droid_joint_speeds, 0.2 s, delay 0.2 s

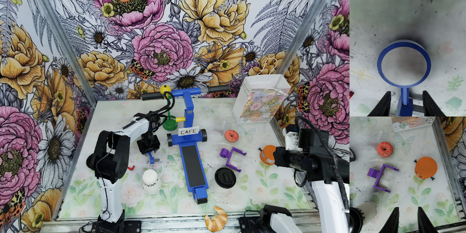R joints -12 48 64 -70 -1 -2, 203 -344 238, 57 -10 -81, -17 -98 -1, 26. L joints -19 116 85 -63 2 -40, 339 185 31, -8 -1 -100, 37 -93 -2, 45. Camera -109 72 860, 64 -2 -77, -3 -100 0

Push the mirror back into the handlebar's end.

[0.00, 0.00, 0.00, 0.00, 0.00, 0.00, 0.72, -0.01, 0.01, 0.02, -0.02, -0.02, -0.02, 0.53]
